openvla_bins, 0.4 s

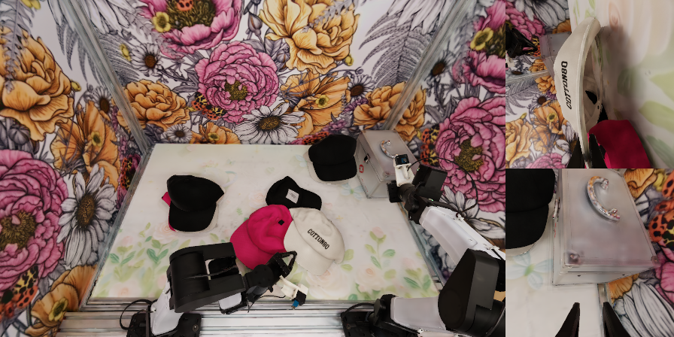R 505 54 768, 30 -20 93, 93 -16 -34, 23. L 131 282 721, 75 -32 57, -26 65 71, 6. Camera 795, 0 -64 -76

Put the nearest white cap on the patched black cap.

128 128 128 128 128 128 63 144 137 112 128 127 128 0
